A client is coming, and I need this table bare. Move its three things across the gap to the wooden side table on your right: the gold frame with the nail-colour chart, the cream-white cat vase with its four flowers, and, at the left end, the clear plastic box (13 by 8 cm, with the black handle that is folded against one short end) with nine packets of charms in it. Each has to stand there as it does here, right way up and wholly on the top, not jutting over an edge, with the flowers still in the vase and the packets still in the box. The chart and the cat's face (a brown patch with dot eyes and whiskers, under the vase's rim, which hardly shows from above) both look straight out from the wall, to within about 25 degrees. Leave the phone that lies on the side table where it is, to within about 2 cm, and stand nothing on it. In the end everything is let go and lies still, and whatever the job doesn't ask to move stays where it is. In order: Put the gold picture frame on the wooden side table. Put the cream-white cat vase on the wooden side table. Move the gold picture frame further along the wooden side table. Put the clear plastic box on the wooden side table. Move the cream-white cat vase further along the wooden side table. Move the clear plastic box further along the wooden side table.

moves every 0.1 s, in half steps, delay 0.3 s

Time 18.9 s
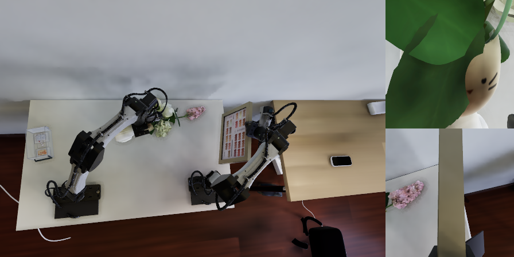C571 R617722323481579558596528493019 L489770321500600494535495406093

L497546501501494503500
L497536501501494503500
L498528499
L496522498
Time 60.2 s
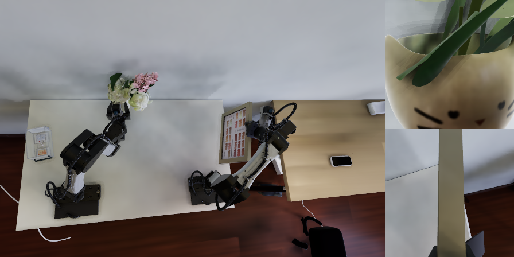C571 R617722323480579558596529493019 L469756355498497600600498502051

L494510513
L492510512
L492510512
L492510512
L492510512
L492510512
L492510512
R494498504500506500490 L494506508
R488496508500512500490 L497502503
R479492513500522500490 L497502503
R473490516501530498490 L496504505
R471490520500542500490 L494504504497498501514
R474490524502552501490 L496502505
R480492526502560501490 L493508501497498503496
R484490526504566500490 L490518498493498506494
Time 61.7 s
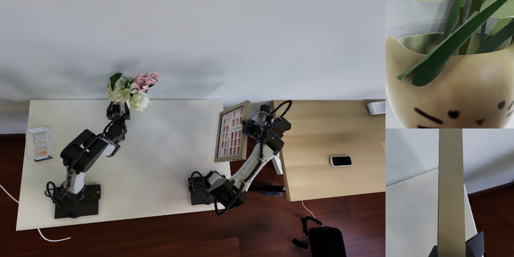C571 R611721324483579559595530488019 L469755355498497600600498502053

R490490528505570498490 L490518498493498506494
R494488528508574497490 L490512498496498505495
R496488529511578496490 L491512496496498505500
R497486527515580496490 L491512496
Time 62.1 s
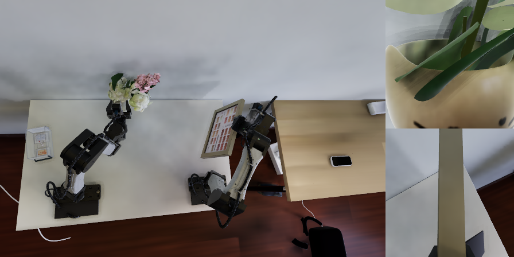C571 R602720326491581558590531470019 L469754356498496600600497502060

R498484525518580495490 L492510499
R498484525520582494490 L495510498
R499488526519582491490 L496508498497500503505
R499492528517580490490 L496508498497500503505
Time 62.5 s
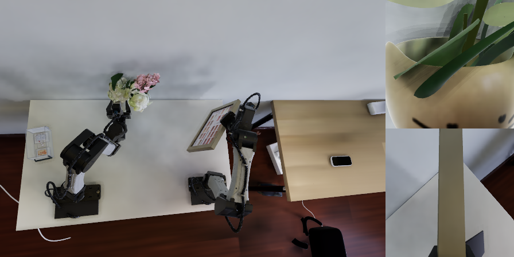C571 R592721328503583556580531448019 L469755355498496600600497502058

R497492527517580490490 L499508497497500503507
R497484527522578490490 L503512497
R493480530525576487490 L505512498494502504506
R493484530524574485490 L503512497494500504500
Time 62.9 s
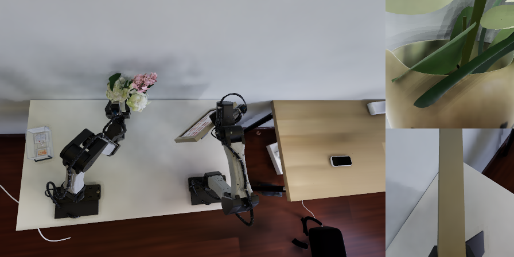C571 R584725329518583552563531429019 L468754356497495600600497502062

R496492533521572483490 L503514497494500504508
R499500532518568480490 L504514500494500504506
R508502536519560478490 L504512500494500504500
R512510536517554477490 L504514500494500504500
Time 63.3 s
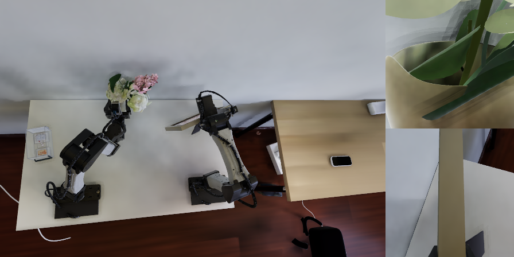C571 R576727332530584546542532415019 L468754355497495600600497502070

R520516529512542477490 L504516500494500504500
R523520521508532477490 L502516501494500504500
R524522511503520479490 L500514500494500504500
R524526506498514479490 L500514500494500504500
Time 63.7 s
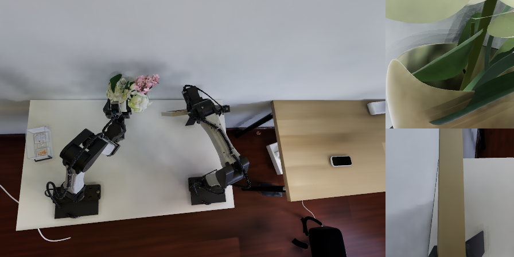C571 R571730337542581541519536409019 L468754355497495600600497502074

R523524503496510481490 L500512500494500504500
R521522503496508481490 L500510500
R520522500496506481490 L500506500
R520520500495506482490
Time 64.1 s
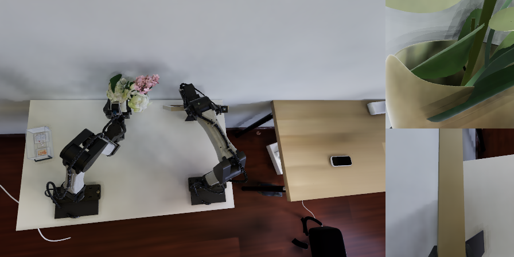C571 R571731339546579540512540409019 L468755355497496600600497503074

R520520500493506482490
R520520500493506482490
R518520499495504482490
R500500500500500500490 L500500500
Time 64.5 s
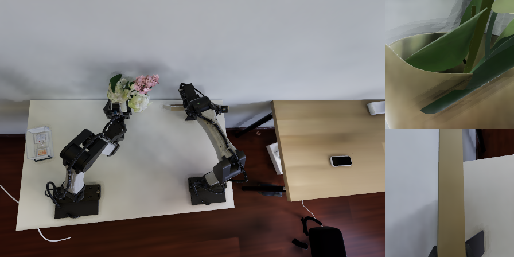C571 R571731339547579540512540409019 L468756355497498600600499503074

hold
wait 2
R503498499499500497490 L500500500500500500515
R505496498496500494490 L500500500500500500515
R507496499495502491490 L501500487497500501512
